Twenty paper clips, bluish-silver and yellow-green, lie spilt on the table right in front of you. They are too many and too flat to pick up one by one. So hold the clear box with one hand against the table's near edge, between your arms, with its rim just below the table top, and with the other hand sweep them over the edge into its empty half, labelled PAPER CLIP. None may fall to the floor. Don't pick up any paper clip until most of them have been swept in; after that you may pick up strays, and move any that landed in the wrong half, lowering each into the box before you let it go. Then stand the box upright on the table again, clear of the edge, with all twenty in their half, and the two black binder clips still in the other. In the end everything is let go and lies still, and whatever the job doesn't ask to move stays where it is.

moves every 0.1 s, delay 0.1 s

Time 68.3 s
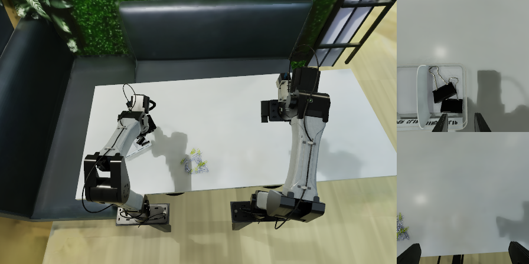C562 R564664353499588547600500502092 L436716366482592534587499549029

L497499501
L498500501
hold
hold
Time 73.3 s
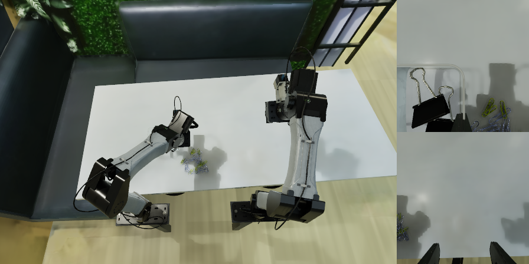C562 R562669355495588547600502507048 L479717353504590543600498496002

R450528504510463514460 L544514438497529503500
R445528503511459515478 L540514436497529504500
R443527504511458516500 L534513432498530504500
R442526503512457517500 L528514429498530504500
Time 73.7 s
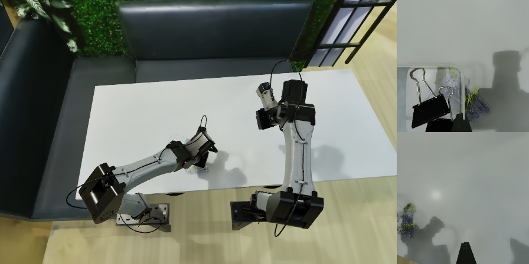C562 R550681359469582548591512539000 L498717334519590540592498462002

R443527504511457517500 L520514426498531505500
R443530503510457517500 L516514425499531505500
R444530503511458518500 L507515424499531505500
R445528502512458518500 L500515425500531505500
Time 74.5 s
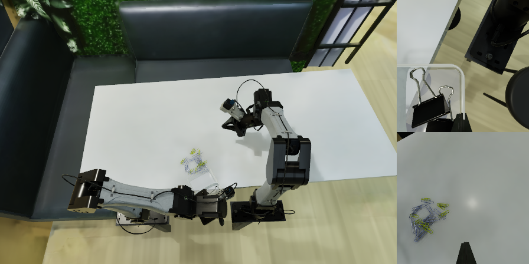C562 R519708363420560509528523593000 L511717282541590516542497409002

R449520503518466520500 L471525443502528505500
R451521500518471519500 L473534451502525505500
R457520495515478516500 L478551473503515505500
R461519495512482514500 L484562491503507506500
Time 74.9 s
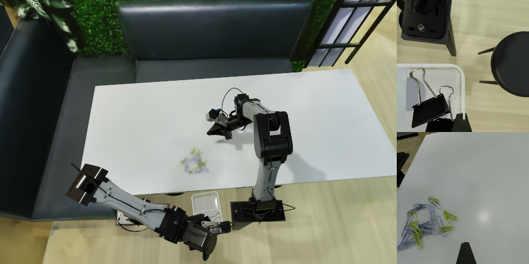C562 R504721362414548484490516598000 L506720261546589502511496401002

R467516494509487512500 L484567505504502508500
R471514495507489510500 L482563508505501509500
R478508496504492509500 L483551508504501507500
R482506497502494507500 L483542507504501507500
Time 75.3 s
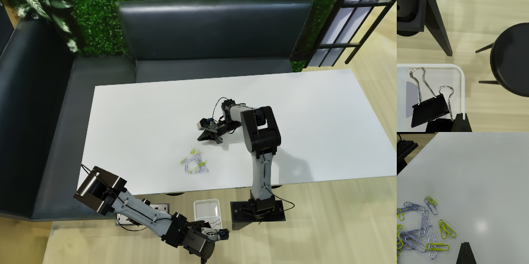C562 R495730358414543474475507596000 L506736259546589500507496400002

R487500502503497507500 L483531508504501507500
R490494504503498506500 L483523508504501506500
R493492504502499505500 L485518507503501505500
R494492504501499505500 L485517507503501505500
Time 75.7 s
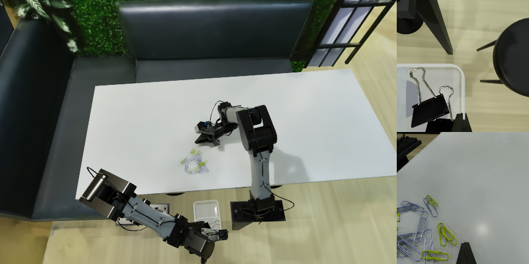C562 R492732357414542472471506596000 L505741259545589501507497400002

R494492504501499505500 L485516507503501506500
R494492505502499505500 L485516507503501506500
R495494502501500504500 L487513505503500505500
R497497500 L492508503502500503500
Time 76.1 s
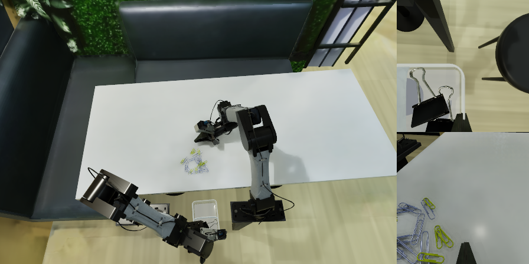C562 R491731358413540472470503595000 L503743260542591502507499400002

R498498500 L496504502
L499502501
hold
hold
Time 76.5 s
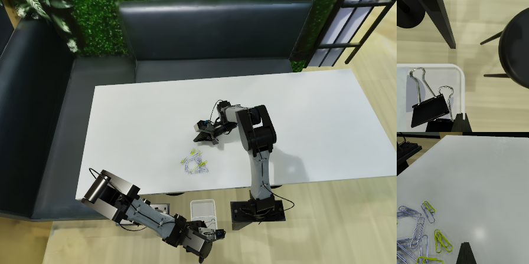C562 R491730358412538472470502595000 L501745261540592503507500400002

hold
hold
hold
R501507497500500499500 L501498505
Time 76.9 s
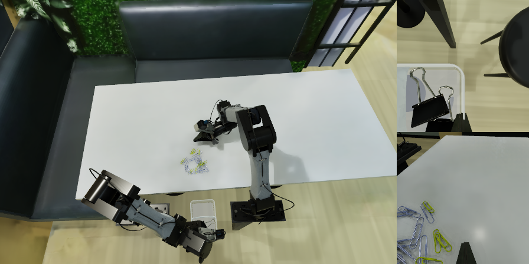C562 R491730359412538472471502596000 L501745261540592503506500400002

R501513495500500498500 L501497509500500498500
R501516492499500497500 L500497513
R502519490497500497500 L500496516
R503519491497500497500 L502495516
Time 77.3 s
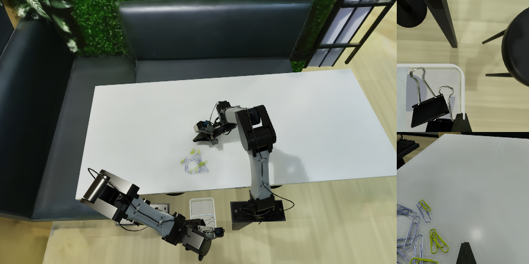C562 R490732359412539473471499596000 L500745263540592504507501400002

R504518491497500497500 L502496514
R504513492497500497500 L501496512
R503510494497500497500 L501496509498502499500
R503509495498500497500 L501497507498502499500
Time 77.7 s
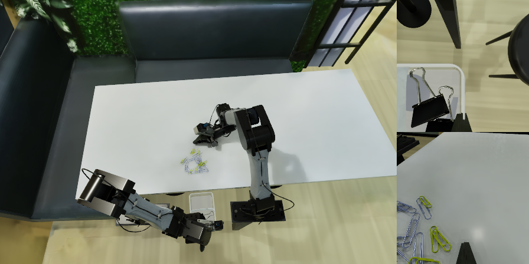C562 R490734358412539473471500596000 L500745269540591505508502400002

R503508495498500497500 L500498506
R503508495498499497500 L500498504
R503508495498499497500 L501497501
R503507496 L502496499
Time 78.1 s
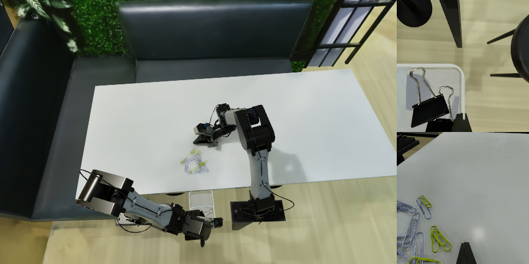C562 R490735358412539472471502596000 L500746271540592505507502400002

R502504498 L502496499
R501502498 L502496500
R501501499 L502496500
L502497499
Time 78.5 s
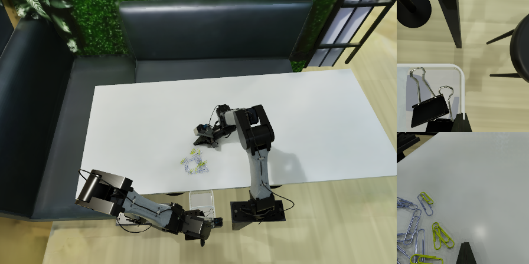C562 R491736357413540472470503595000 L500745271540591504507501400002

hold
hold
R500502500
R500503500
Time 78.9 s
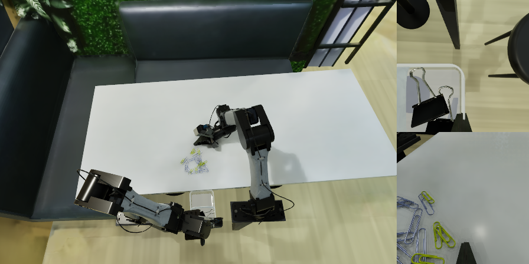C562 R491737357413540471470503595000 L500745271541591502506500400002

R500502500
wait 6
R500501495500501501500
R501500490499501502500
R503500481
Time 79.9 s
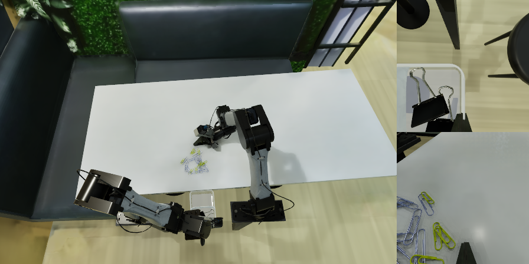C562 R490737356412538472470501595000 L500745270541591502506500400002

R504500476
R504501472499500496500
R504501470499500495500
R504501470499500495500
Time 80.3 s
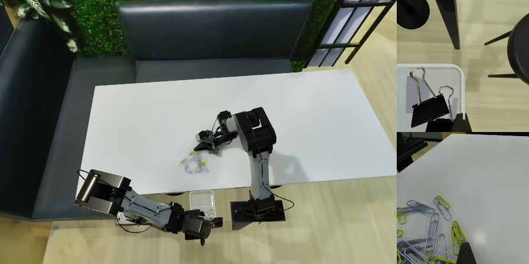C562 R491737349411535472470500595000 L500745270541591502506500400002

R504501471499500495500
R503501472499501496500
R503501472499501496500
R504501471498501495500
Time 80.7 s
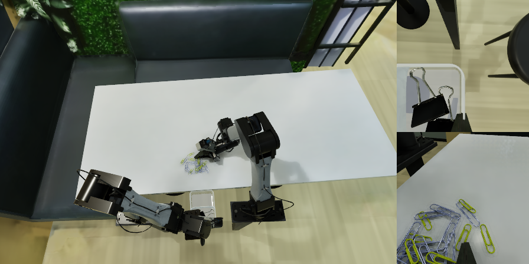C562 R492737339411535472470500595000 L500745270541591502506500400002

R504501472498501495500
R504501473498501495500
R504501473498501496500
R504501473499501496500
